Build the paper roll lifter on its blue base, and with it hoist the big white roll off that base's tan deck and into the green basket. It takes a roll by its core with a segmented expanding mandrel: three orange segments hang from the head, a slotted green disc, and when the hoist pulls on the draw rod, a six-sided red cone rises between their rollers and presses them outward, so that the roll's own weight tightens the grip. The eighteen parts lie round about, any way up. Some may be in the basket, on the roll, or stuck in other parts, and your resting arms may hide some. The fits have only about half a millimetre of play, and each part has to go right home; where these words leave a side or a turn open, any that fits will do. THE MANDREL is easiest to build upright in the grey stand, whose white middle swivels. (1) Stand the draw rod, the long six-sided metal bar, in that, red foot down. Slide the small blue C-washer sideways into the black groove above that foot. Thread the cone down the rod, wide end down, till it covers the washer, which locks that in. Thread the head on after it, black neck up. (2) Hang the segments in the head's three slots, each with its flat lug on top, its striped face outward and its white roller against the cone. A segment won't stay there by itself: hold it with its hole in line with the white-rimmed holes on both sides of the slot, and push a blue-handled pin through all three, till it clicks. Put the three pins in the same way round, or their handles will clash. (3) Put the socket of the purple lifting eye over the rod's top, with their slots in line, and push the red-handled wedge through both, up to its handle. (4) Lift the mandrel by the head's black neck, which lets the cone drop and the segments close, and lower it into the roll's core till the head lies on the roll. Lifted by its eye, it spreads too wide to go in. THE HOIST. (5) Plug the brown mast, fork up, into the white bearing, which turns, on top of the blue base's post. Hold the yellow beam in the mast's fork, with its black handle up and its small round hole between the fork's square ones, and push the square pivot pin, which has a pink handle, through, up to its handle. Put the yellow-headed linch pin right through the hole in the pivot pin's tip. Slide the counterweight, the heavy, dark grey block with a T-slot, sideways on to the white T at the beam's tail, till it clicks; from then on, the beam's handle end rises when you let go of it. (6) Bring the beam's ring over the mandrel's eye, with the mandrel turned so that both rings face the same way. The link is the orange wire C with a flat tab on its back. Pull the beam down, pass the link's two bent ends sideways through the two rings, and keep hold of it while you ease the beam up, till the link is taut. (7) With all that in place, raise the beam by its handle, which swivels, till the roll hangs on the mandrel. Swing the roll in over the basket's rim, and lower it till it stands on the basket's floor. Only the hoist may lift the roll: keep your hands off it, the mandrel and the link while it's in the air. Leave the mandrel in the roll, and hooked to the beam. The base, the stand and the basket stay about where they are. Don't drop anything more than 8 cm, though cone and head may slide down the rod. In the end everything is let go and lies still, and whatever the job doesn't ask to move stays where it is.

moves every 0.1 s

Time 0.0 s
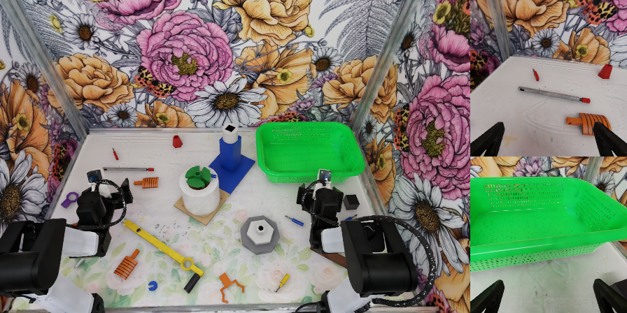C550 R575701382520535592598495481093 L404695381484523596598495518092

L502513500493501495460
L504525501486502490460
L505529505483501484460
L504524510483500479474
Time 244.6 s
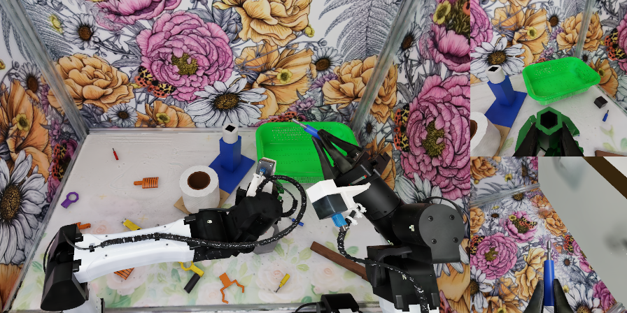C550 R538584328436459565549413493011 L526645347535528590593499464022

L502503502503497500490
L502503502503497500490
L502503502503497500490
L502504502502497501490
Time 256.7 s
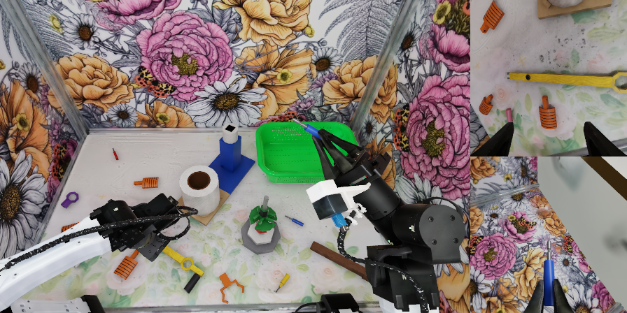C550 R539583327436458565549413492010 L444688330484591538579535449073

L473520482472497504500
L477521483471496502500
L480519483471496500500
L481517484472495497500
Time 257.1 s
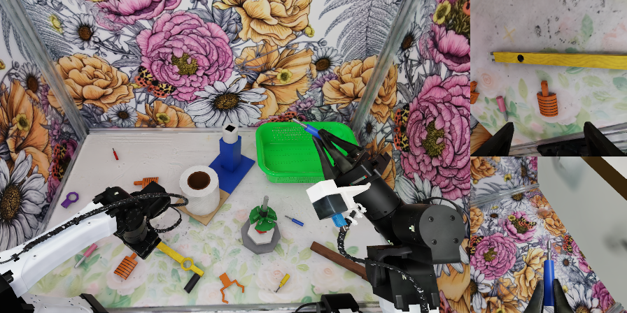C550 R539583327436458565549413492010 L437695328481597513582523448073

L483515483472495494500
L483514485474494493500
L483513487476494493500
L484514490482494494500
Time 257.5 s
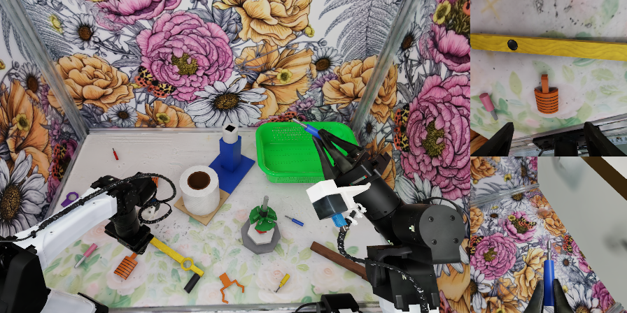C550 R539583327436458565549413492010 L430701329486599492587508452073

L487513491487495496500
L490511492491496497500
L492512491492497498500
L493512485491497499500
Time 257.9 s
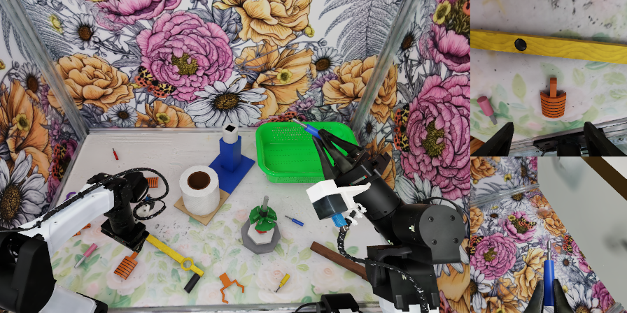C550 R539583327436458565549413492010 L427703330489599489589505454073

L494510481490498500500
L495509479489498500500
L495508478489498500500
L495508477489497500500
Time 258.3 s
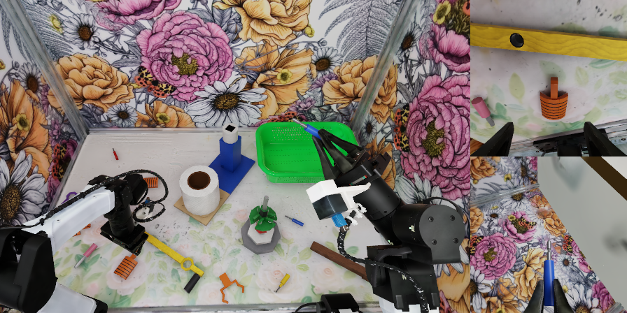C550 R539583327436458565549413492010 L426706329488598486589504455073

L495507477490498500500
L496505480491498500500
L497503482492498500500
L497502484492497500500
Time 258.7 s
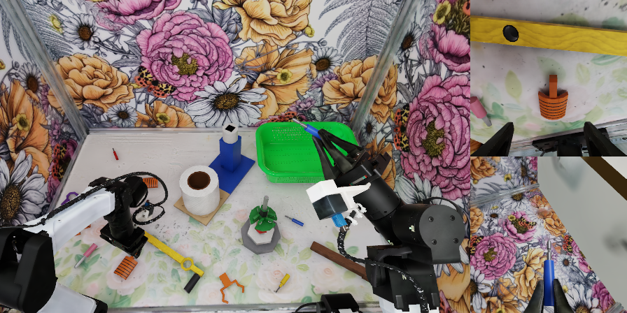C550 R539583327436458565549413492010 L426707328488598484589503454073

L497502484492497500500
L497502483492497500500
L497502483492497500500
L498501484492498500500
L498500487494499500500
L499499491496499500500
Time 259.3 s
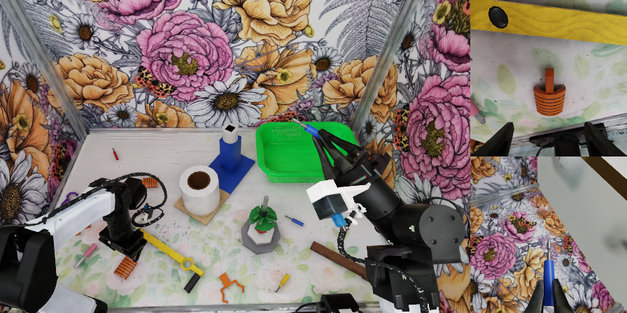C550 R539583327436458565549413492010 L426708324489597478590500455073

L499499495
L500499498
hold
hold
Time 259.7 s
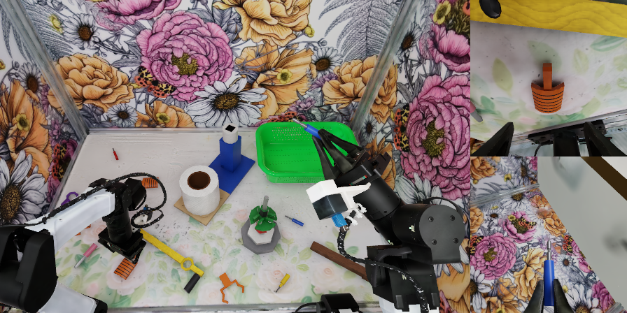C550 R539583327436458565549413492010 L425708323489597476590500456073

hold
L501509509505500499500
L503517516508500498500
L503517518509500498500
L502518513507500499500
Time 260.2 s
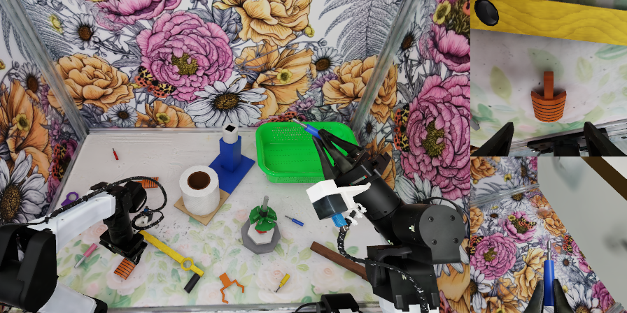C550 R539583327436458565549413492010 L425711324490597479590500456073

L500518507504500499500
L499519502
L499514503
L500511504502501500500
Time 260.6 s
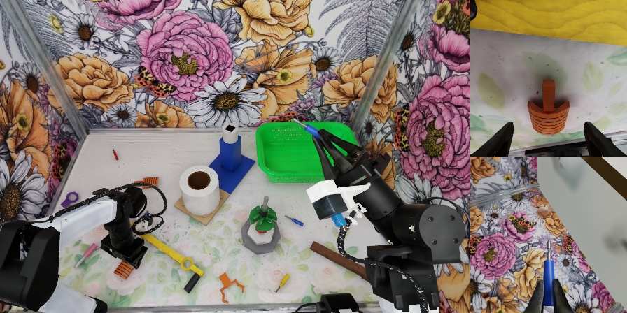C550 R539583327436458565549413492010 L425716323490597478590500457073

L500509504
L499509502501501500500
L499509500
L499507502
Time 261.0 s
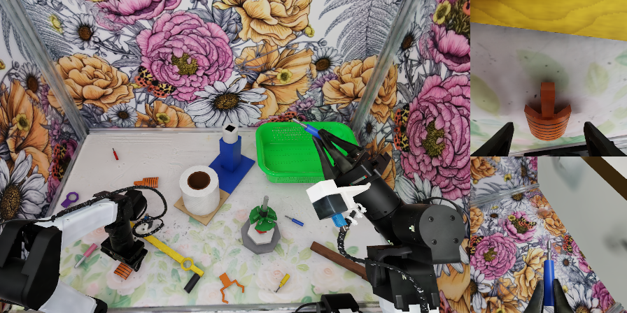C550 R539583327436458565549413492010 L424718321489597477590500457073

L499507501501501500500
L499507501500501500500
L499506502
L500504503
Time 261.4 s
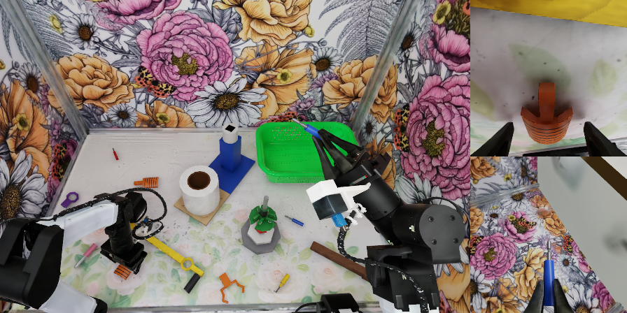C550 R539583327436458565549413492010 L424719320489596476590499457073

L500503504
L501502505
L501502505
L501502505
L501502504
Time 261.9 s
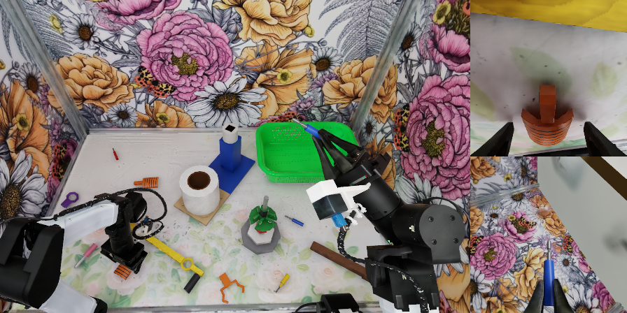C550 R539583327436458565549413492010 L424720320489597476590500457073

L500502503
L500501502
hold
hold
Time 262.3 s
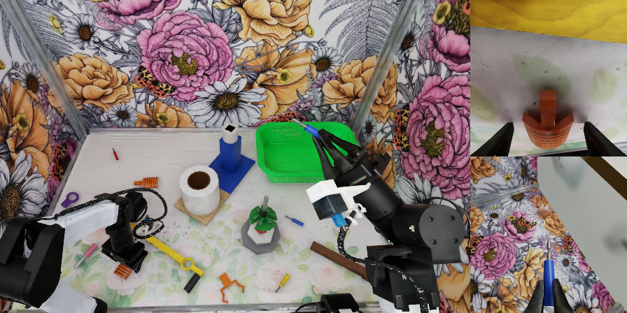C550 R539583327436458565549413492010 L424720321489597477590500456073

hold
L499500499500500501460
L500500499500500501460
L500500499500500500460
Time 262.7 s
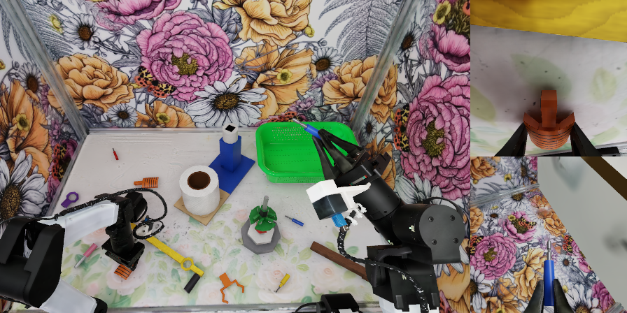C550 R539583327436458565549413492010 L424720321489597477590500456043

L500500500500500500460
L500500500500500500460
L500500500500500500460
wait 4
R502505505498502501490 L500489497498500501490
R504509511497503502490 L500478494497500501490
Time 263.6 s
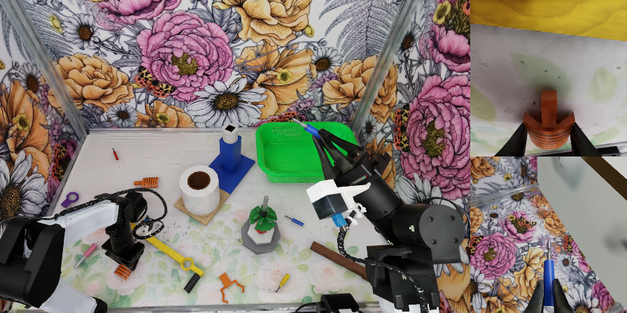C550 R539583327436458565549413492010 L424720321489597477590500456043

R504509511497503501490 L500473495
R503506508497502501490 L500471499500499501490
R502501503 L501473503504500500490
R501501502 L503474505506500500490
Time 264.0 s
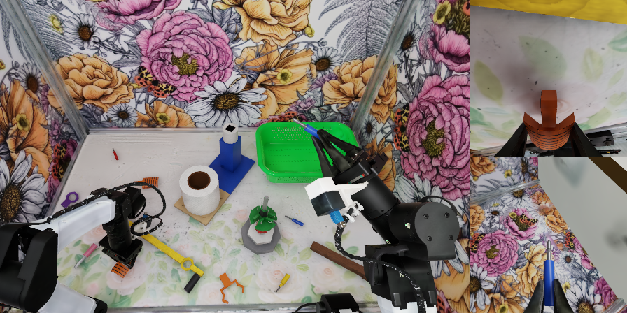C550 R539585329437460566549413494010 L424714320489596476590499456043

R503502503498502502490 L506476510510501500490
R505504505496503503490 L509478514513502499490
R504511506492503505490 L508484510514502500490
R503518507488501507490 L507488505513502501490
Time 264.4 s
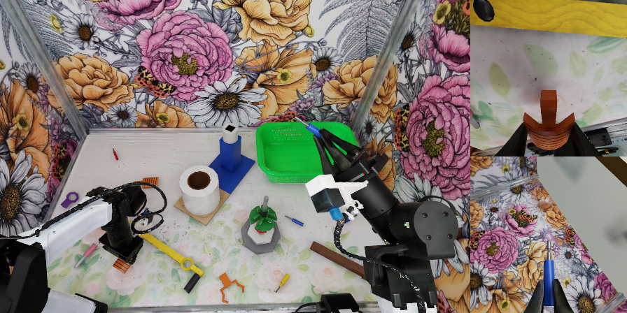C550 R540587331440460570551414495010 L427709322489598486588503453043

R501529507483499509490 L509489506516503500490
R501537509479499511490 L510490507518503499490
R499544509477499512490 L514487510522504497490
R498547508476499512490 L518485512525504496490
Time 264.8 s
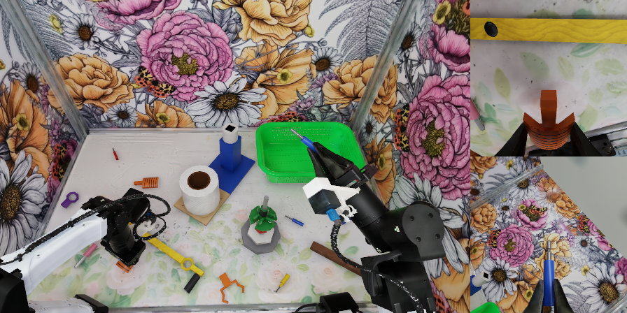C550 R539597332442469575558420512010 L430707322490600502585509448043

R499549507476500511490 L522485514526504493490
R500549507476500511490 L524485515526504491490
R501536505482501509490 L518488516521501492490
R501536503482501508490 L522487518521501491490
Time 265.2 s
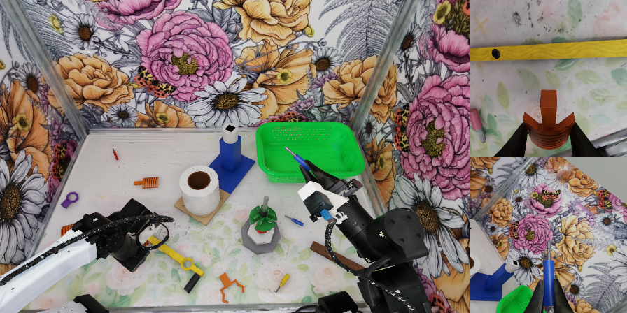C550 R539610334443480580564428527010 L435704322497598520581514444043

R499537501482500508490 L526486520522502489490
R499534500485500507490 L526486519520502489490
R499537500484500506490 L530482522521502486490
R499540499483501506490 L534480525521501485490
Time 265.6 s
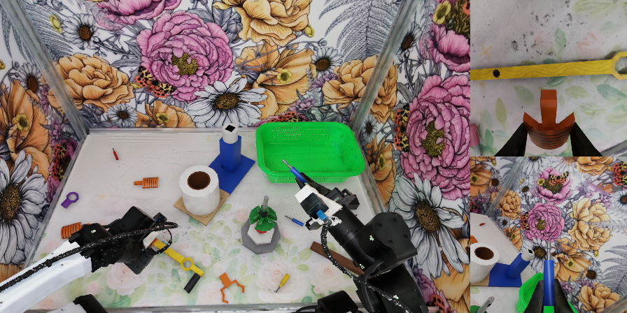C550 R539623335445493583568438539010 L442703325506594535579517441043

R498537498484501506490 L534481524520502485490
R498539497484501505490 L539479525521502483490
R500541497484502505490 L542476527521502482490
R501540497485502504490 L544474527521502481490
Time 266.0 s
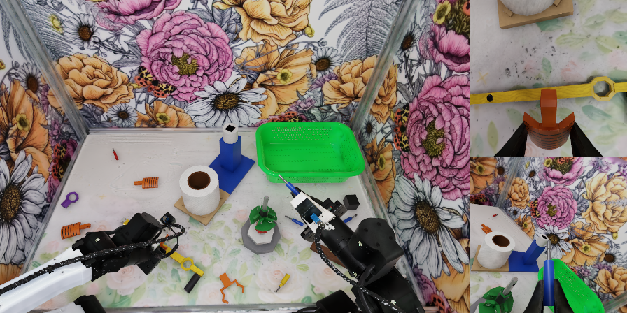C550 R538636334446505584570447548010 L451702328518587546577516439043

R501542495484502504490 L546471528521501480490
R501542494484503504490 L548470527520501479490
R500542494484503503490 L549469526519501478490
R501543493485503502490 L552467525519502477490
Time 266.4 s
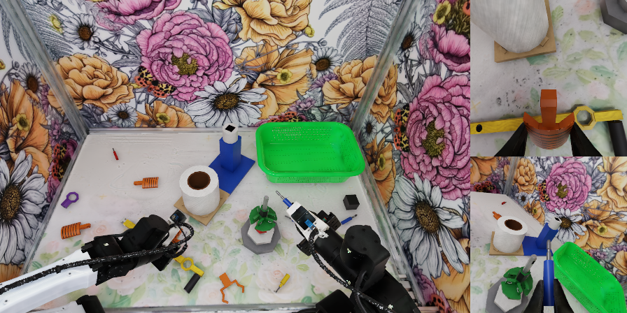C550 R538650332448519583571455554010 L462700332530578554576515437043

R503544494485504502490 L555465524519502476490
R503543493486504502490 L556464523519502475490
R502540492487503502490 L557464521519502474490
R501538492488503501490 L558463520518502473490
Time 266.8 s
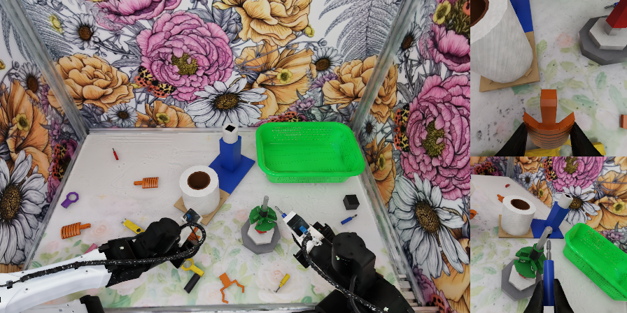C550 R539664330451532581572462558010 L476699335543568560574512434043

R501537492489503501490 L560461518518503472490
R501524495492502502490 L546461516515501476490
R502523495493502501490 L546463513515502476490
R501522495493502501490 L549465510515503475490
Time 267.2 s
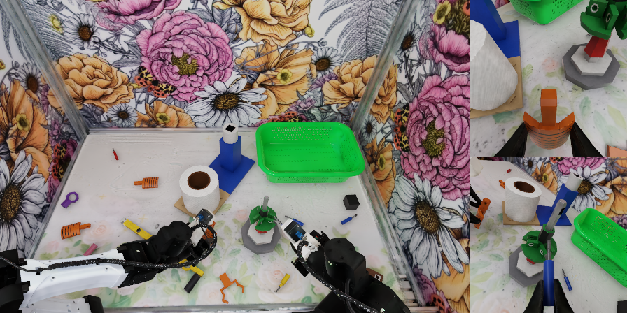C550 R540673328453539579573466560010 L486697337552558563572509432043

R500525494493501501490 L550471507514503477490
R499527493493501501490 L548474503512504477490
R500528493493502501490 L546471501512504476490
R497521496495501502490 L543471500512503476490
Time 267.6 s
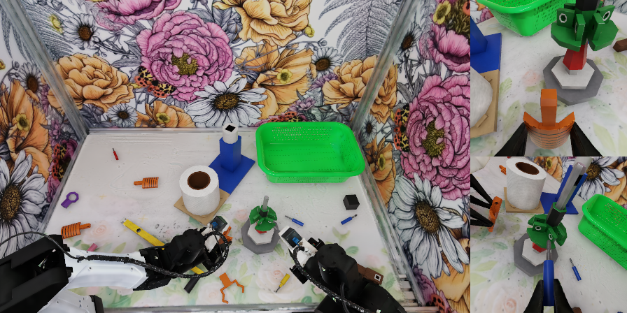C550 R540683326455546576573469561010 L499702336561549562568507427043

R495515499497501504490 L540472498511503478490
R489503502499499506490 L539465499510503477490
R482495502501495508490 L539458500509503476490
R482489502502495509490 L533455503509502477490
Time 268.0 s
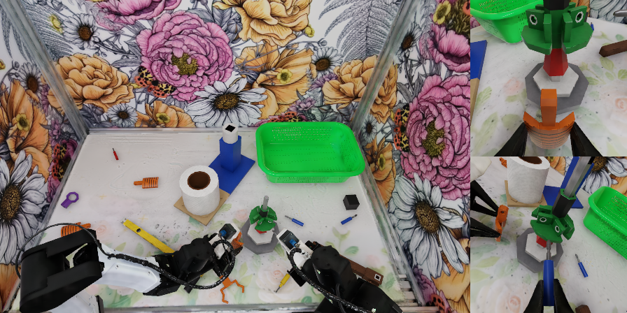C550 R539687326455548575573471562010 L507705334567543560565505424043

R486494504500497506490 L529461504507501481490
R489500504498498503490 L525466504506501484490
R491503504497499502490 L523472503504501487490
R492503504497499502490 L521475502504501488490
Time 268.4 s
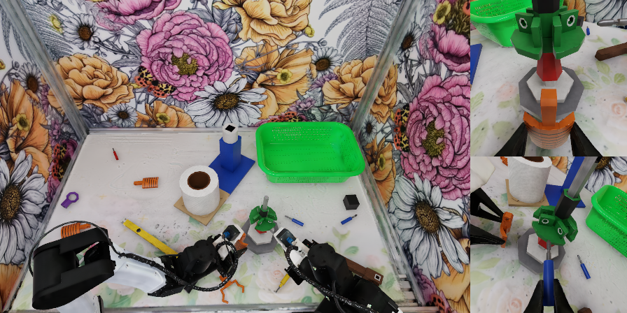C550 R538688327456551574573472563010 L510706334569541560564504423043

R492500503499499503490 L520472506504500488490
R492497502500499504490 L519470509504499487490
R492496501500498505490 L518469512505498487490
R493495502501499505490 L517470514504498487490
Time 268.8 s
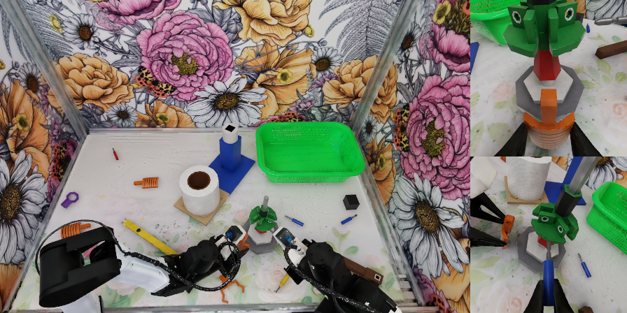C550 R538689327457552574573472563010 L511707334569542559564505423043

R493495502501498504490 L515470514504498487490
R492495501501498504490 L515468513505498487490
R493496501500498504490 L514467511505498486490
R495498501500499503490 L515467509505499486490
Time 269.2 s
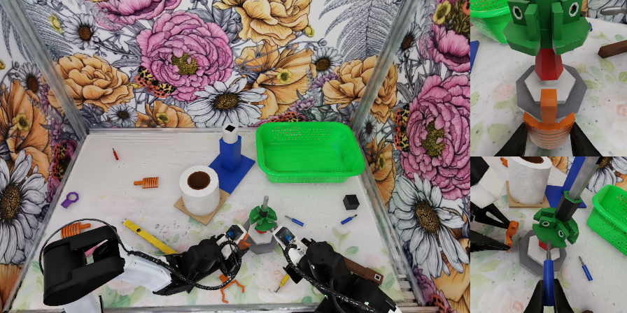C550 R537688327455550574573474563010 L511708335568543560564505423043

R497499500 L515466509505499486490
L515466509505499487490
L514467509505499487490
L513470508504499488490
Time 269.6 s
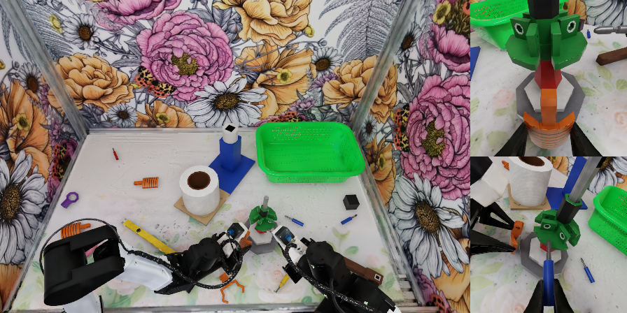C550 R536687328454549574573475563010 L513706336569540560564504424043

L508477506503499490490
L505484504502499493490
L503490502502499496490
L502494501
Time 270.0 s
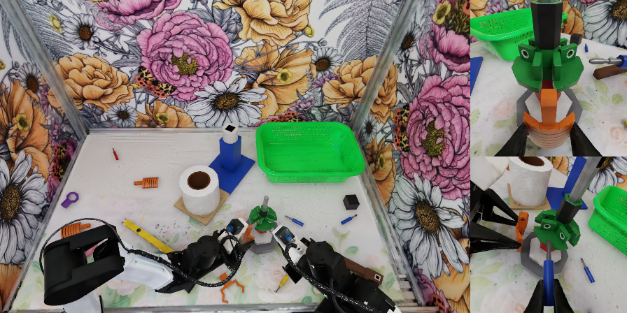C550 R536687328454549574573475563010 L515700337572532562565501424043

L501497501
hold
hold
hold
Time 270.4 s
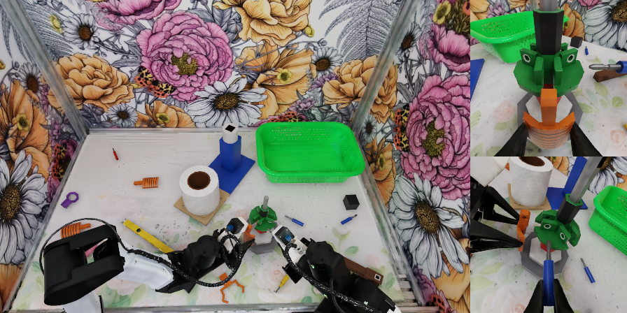C550 R536687327454549573573475563010 L515699338572531562566500425043

hold
R498499502 L501501501
R496498504501500501490 L503502504500501500490
R495498505 L503502503
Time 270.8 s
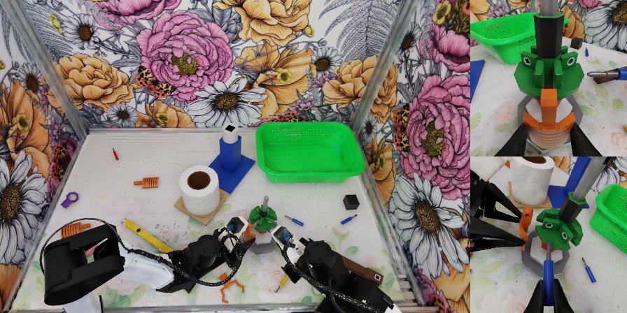C550 R536688328454551573573475564010 L516699338571531563566500425043

R495496506 L501504502
R496500505500500500490 L500504500
R497503504 L500503500
R498503503 L500504499
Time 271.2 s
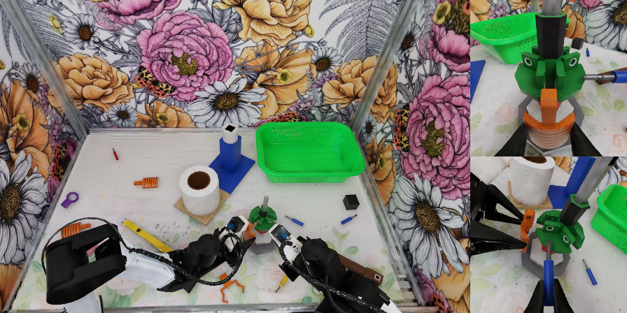C550 R535689329454551572573475564010 L516699339571531563566500425043

R499500502 L500504499
R499499502 L501504500
R499498501 L502504500
L502502501
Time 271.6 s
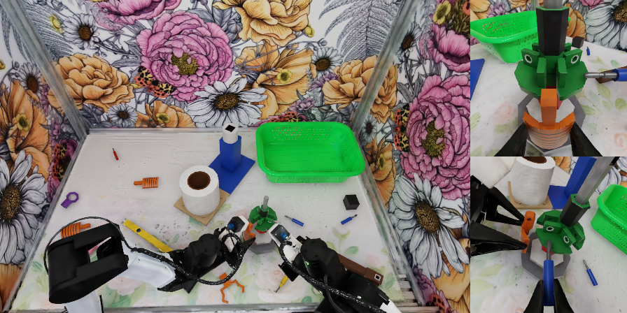C550 R534689329454551573573475564010 L516700339571531563566500425043

L503499502
L503497502
L502498502
hold
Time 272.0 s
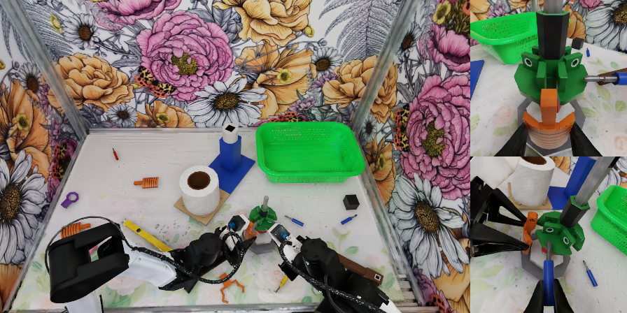C550 R534688329454551573573475564010 L516700339571531563566500425043

hold
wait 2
R500500501 L502503501500501502490
R500499502500501500490 L504505501499501503490
R499499503 L505505502499501503490
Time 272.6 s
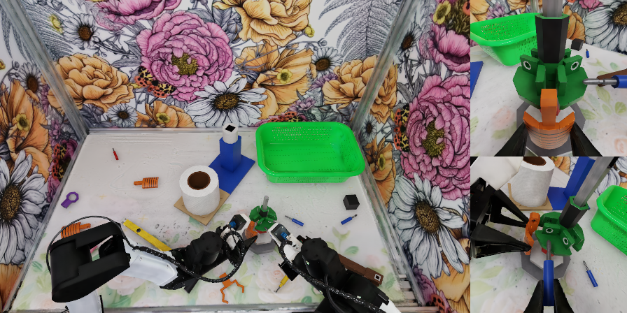C550 R534688329454550573573475564010 L517699340572530562566500425043

R499499503 L504506502499501503490
R500499504 L504507502499501504490
R499498503 L503508503499501504490
R498498503 L504506503499501504490
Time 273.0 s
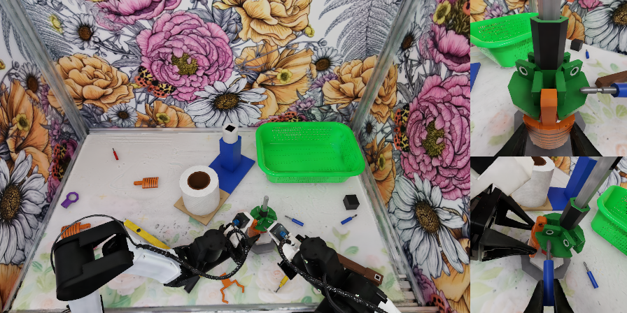C550 R534688330454551573573475564010 L519699341572531562565500424043

R499498503 L504505503499501503490
R499497504 L503505502
R499497504 L502506502
R499498503 L502506501500500503490
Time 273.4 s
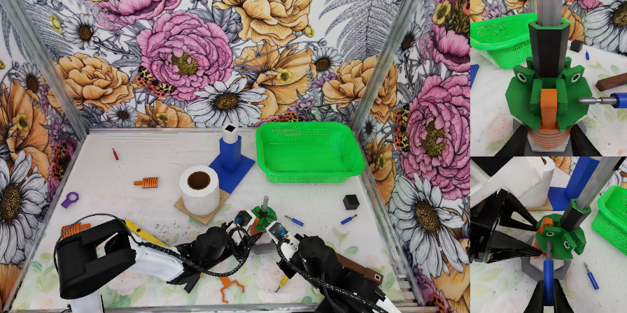C550 R533689330454551573573475564010 L521699343572531562565500424043

R500499503500501499490 L502506502500500503490
R500499502 L502505502
R501499502 L502503502
R501498502 L501504501
